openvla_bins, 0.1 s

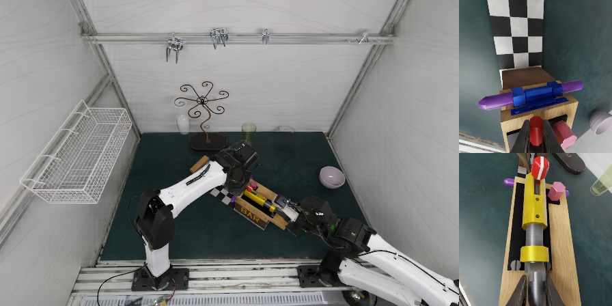R 194 215 748, -47 -1 88, 58 -76 30, 18. L 43 135 822, 18 40 90, 56 -79 24, 13. Camera 887, 1 -65 -76

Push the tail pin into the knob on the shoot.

128 128 128 128 128 128 37 128 128 128 128 128 128 0
